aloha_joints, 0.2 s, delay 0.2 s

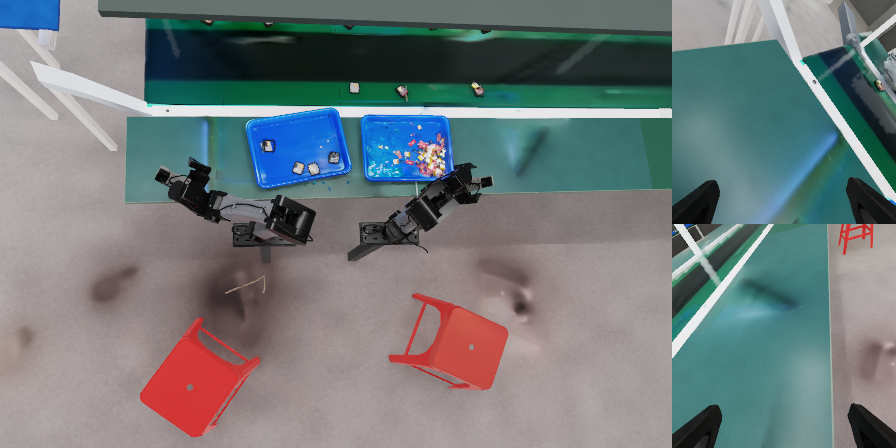R joints -53 83 14 45 17 23, 172 -520 73, 29 -87 -40, -95 -20 -25, 92. L joints 70 63 26 -4 34 -12, 183 461 111, 73 40 -55, 68 -53 51, 92. Camera -247 203 1511, 18 -15 -97, -3 -99 14
[1.225, 1.097, 0.455, -0.067, 0.595, -0.210, 1.00, -0.934, 1.457, 0.252, 0.788, 0.296, 0.398, 1.00]

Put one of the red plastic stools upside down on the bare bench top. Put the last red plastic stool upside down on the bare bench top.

[1.448, 1.200, 0.363, 0.120, 0.701, -0.309, 1.00, -1.096, 1.610, 0.236, 0.965, 0.235, 0.505, 1.00]
